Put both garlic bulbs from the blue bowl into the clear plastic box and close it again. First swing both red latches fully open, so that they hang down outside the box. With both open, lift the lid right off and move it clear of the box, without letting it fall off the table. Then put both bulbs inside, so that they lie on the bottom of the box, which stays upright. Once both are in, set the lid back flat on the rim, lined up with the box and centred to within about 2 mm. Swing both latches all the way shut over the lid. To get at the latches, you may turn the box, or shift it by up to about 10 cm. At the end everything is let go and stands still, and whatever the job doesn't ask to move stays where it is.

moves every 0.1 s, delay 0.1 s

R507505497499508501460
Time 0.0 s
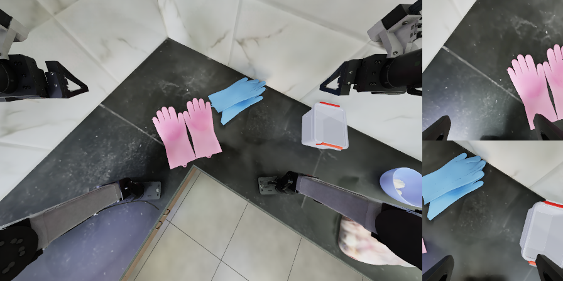C574 R589563306498589546600501503092 L411565301498588547600499507092

R515509494498516502460
R520513491498522503466
R525512490499526502486
R525510489500528502492
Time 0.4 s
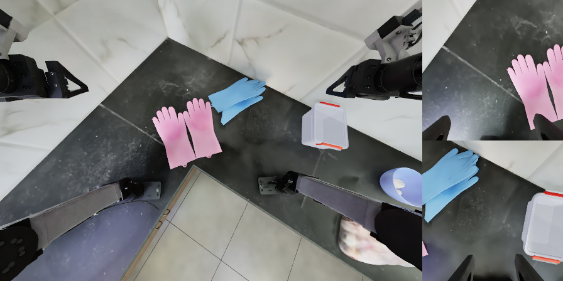C574 R593569305502591540599503488040 L411565301498588547600499507092

R525508489501529501500
R526509489501530501500
R526509489501530501500
R526510489501530501500
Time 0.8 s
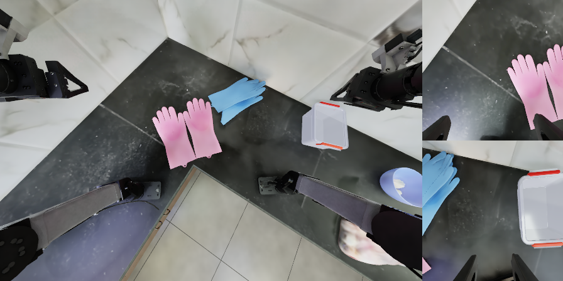C574 R599574302510593536592505462039 L411565301498588547600499507092

R525510489501530501500
R525511489501530501500
R525511489501530501500
R525511489500530501500
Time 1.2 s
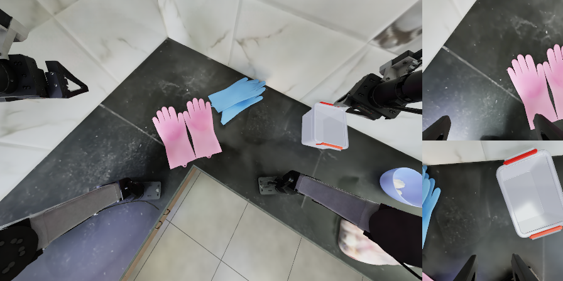C574 R606579299517594530579505438039 L411565301498588547600499507092

R525512489500530501500
R525514489499530501500
R525518489498530501500
R525520490497529501500
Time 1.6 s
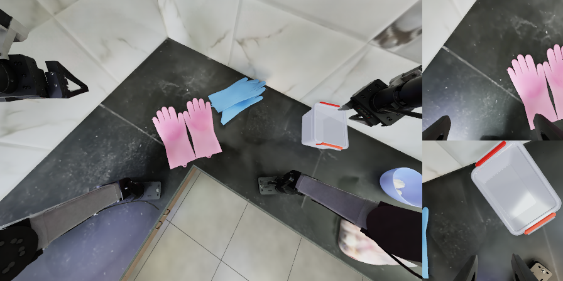C574 R613583296522595523559506419039 L411565301498588547600499507092

R524520490497529501500
R524520489497530501500
R524520489497530501500
R523521488496530501500
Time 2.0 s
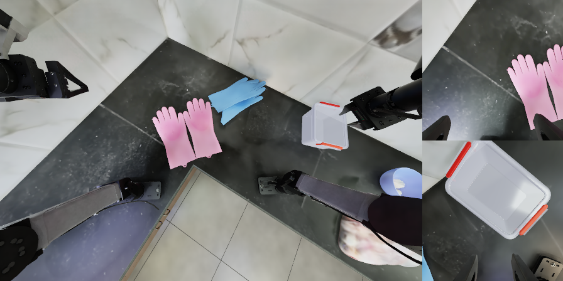C574 R619589294524596514535505406039 L411565301498588547600499507092

R522521488496530501500
R521522488496530501500
R521522487496530501500
R520523487495530502500
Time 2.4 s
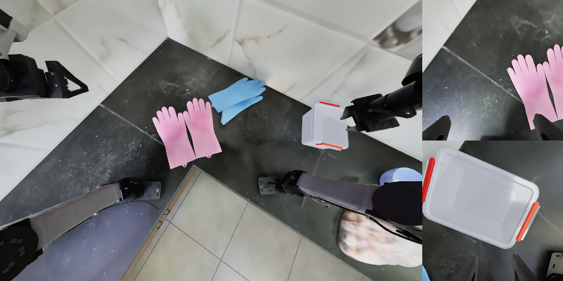C574 R625595292524597505508503400039 L411565301498588547600499507092

R519523487495529502500
R512517489496521501500
R509516489497515500500
R507515490497511499500
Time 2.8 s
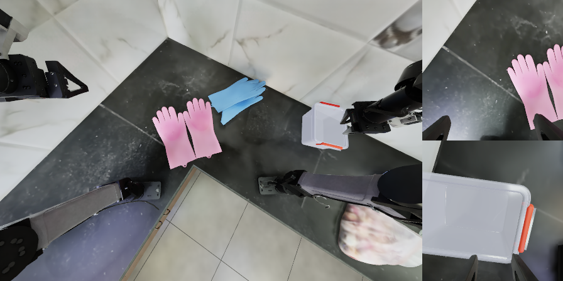C574 R630601291522598498487501401039 L411565301498588547600499507092

R508517489496509499500
R508516491496508499500
R507514491496506499500
R506513491496505500500
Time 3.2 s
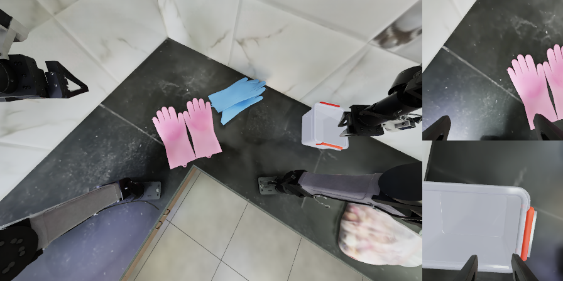C574 R631605290522598497481501402039 L411565301498588547600499507092

R505512491496505500500
R505512491496505500500
R505512491496505500500
R504509491496504500500
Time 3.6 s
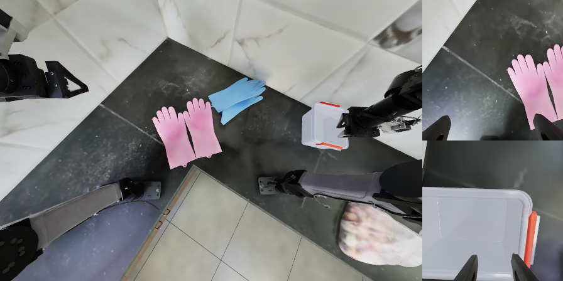C574 R632608289522598496479501402039 L411565301498588547600499507092

R503507491496504500500
R501505492496503500500
R501505491496503500500
R500504491496503500500
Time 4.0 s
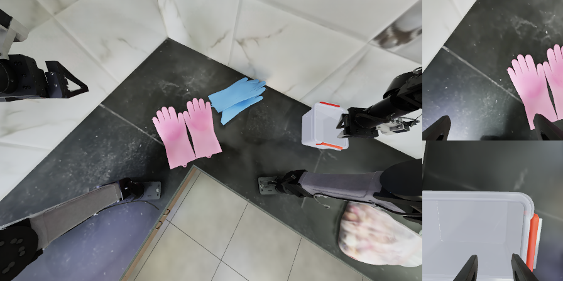C574 R633608289522597496478501402039 L411565301498588547600499507092

R500504491496503500500
R500503492496502500500
R500502493497501501500
R499502495
